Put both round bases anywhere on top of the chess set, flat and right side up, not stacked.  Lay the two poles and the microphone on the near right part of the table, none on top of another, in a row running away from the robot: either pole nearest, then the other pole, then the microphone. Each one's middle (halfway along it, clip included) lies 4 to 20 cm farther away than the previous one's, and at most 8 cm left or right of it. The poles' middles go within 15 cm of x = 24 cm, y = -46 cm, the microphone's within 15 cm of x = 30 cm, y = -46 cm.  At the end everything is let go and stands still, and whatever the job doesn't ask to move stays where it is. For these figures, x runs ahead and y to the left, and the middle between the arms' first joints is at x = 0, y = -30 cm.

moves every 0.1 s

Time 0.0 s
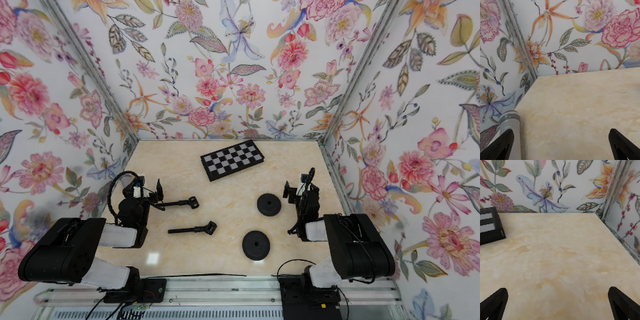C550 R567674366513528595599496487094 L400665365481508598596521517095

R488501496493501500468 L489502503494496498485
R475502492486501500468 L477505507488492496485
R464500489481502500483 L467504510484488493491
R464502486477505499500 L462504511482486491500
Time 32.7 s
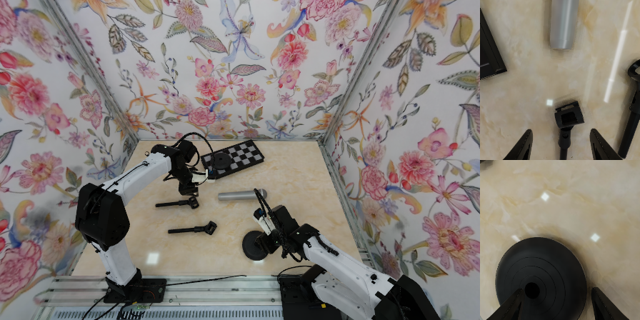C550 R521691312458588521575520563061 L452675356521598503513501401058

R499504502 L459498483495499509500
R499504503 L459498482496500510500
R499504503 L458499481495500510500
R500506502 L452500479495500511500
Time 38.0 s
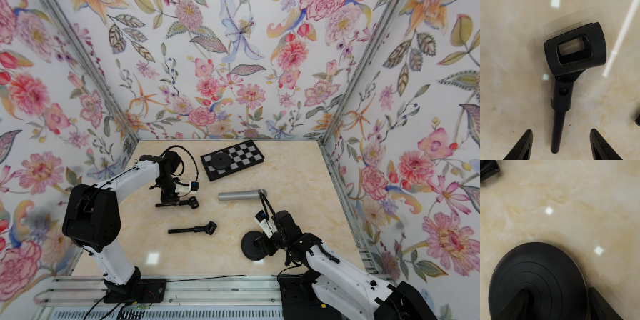C550 R520694313448580530573523564054 L428687351500600499517499401058

R510512494503502500490
R509511496502501498483
R507509497501501497484
R505505501501500497484
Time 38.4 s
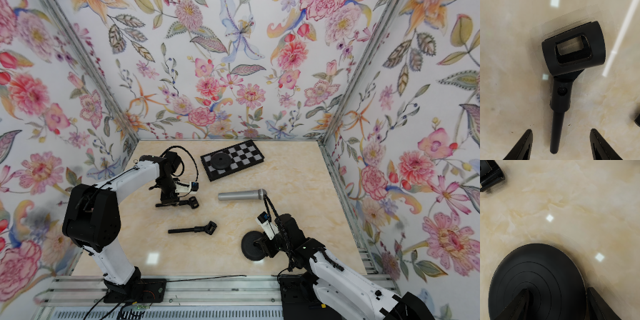C550 R520693312445577533573524564052 L428687351500600498517498401058

R502501504503500498490
R496490512508499501490
R490479519512498505490
R490462519514498507490
R491446518515499508490
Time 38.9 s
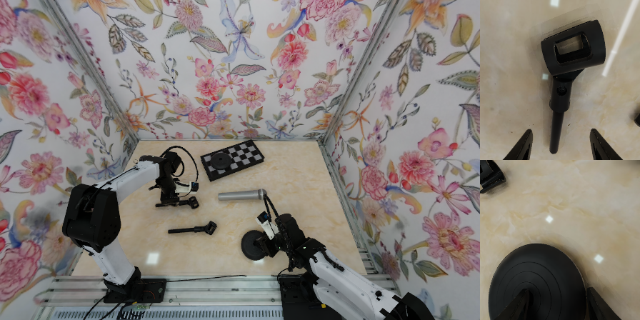C550 R520692313445576535572523565052 L428687351499600498517498401058

R491425518514502508490
R490410519511505507490
R492418532506510504490
R494433543501515503490
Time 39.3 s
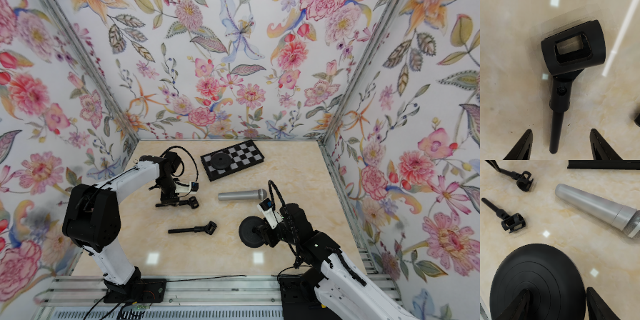C550 R518668320443569546575519564051 L428687351499600498517498402058

R496461550499517502490
R497477553499517502490
R497482554502516503490
R494473547508512506490
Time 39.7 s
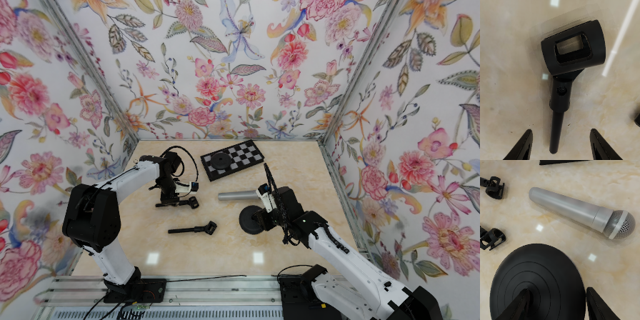C550 R519670331456578544585520549051 L428687351499600498517498402058

R490466553511512508490
R489464558512512508490
R488466565511513508490
R489467556512511508490
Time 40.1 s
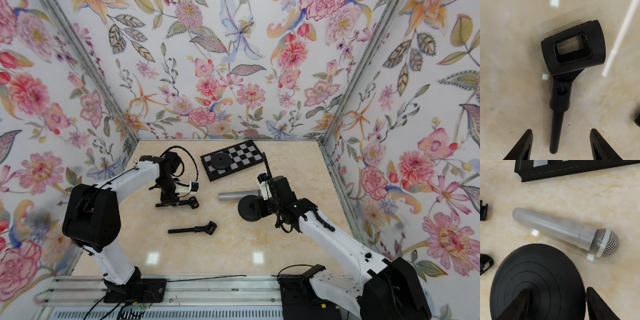C550 R518670342461578549590520540051 L428687351499600498517498402058

R490467555512511508490
R490467558511512507490
R490467566511514507490
R491468556511512507490
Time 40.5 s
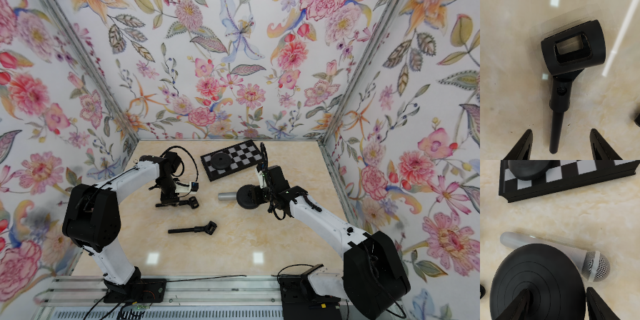C550 R517669355466578552593521530051 L428687351499600498517498402058

R492469555511512507490
R492469557511513507490
R491470565510514506490
R493471555511512506490
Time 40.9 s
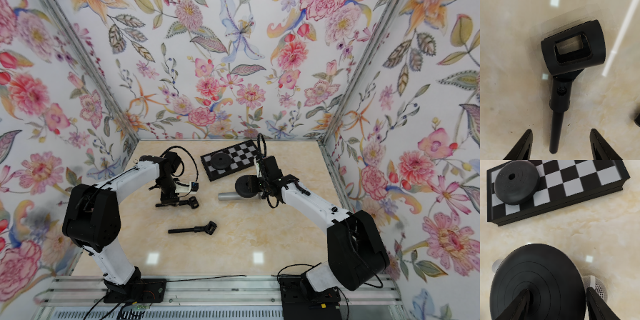C550 R516669367471578555596521520051 L428687351499600498517498402058

R494471554510512506490
R495472555510513506490
R494472563509514506490
R496475552509512506490
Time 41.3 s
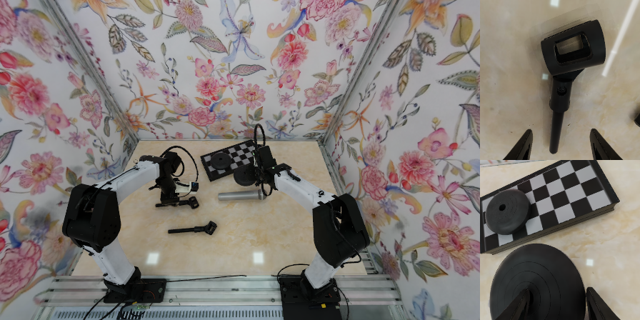C550 R515668378475577559597522512051 L428687351499600498517498402058

R497477550508513505490
R497478550507513505490
R495476559507515505490
R498477549507512505490
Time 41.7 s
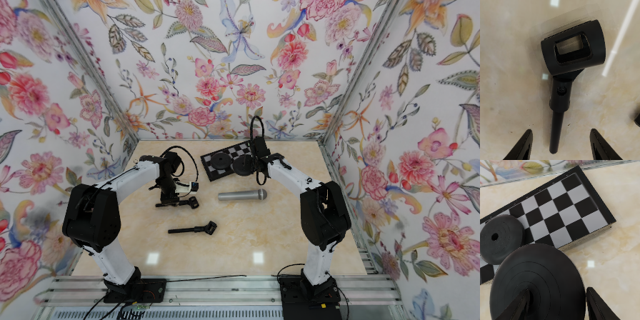C550 R513667392481576562597523501051 L428687351499600498517498402058

R500479548507513504490
R500480548506514504490
R498480557506515504490
R500481546506513504490
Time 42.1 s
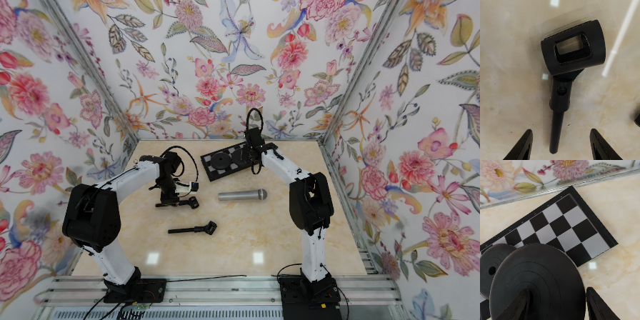C550 R512667405487576563597524490051 L428687351499600498517498402058

R502485544506513503490
R503488545505514503490
R501488554506515503490
R502489542506513503490
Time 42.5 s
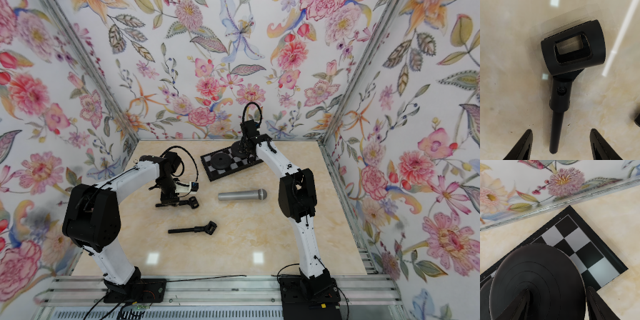C550 R511668418493576565595526481051 L428687351499600498517498402058

R505500525504512502490
R507507512503512502490
R504508513505511503490
R502506516507510503490
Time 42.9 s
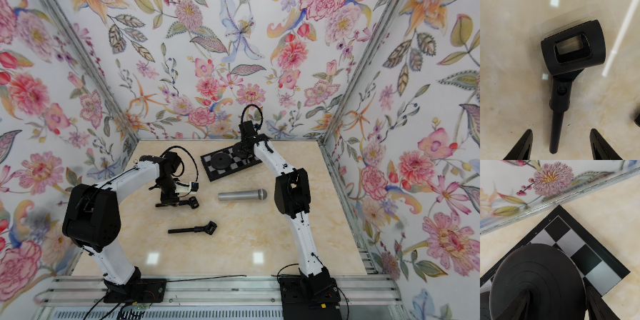C550 R513673419499578562593524471051 L428687351499600498517498402058

R500506515506508502490
R499504516506506502490
R499500516506505502490
R498495516507504502490
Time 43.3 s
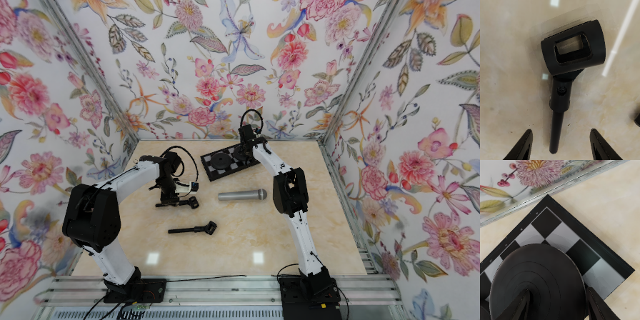C550 R514680419502580559592522467051 L428687351499600498517498402058

R498491516507504502490
R497489517508504502490
R498489516507504501490
R498488515507503501490
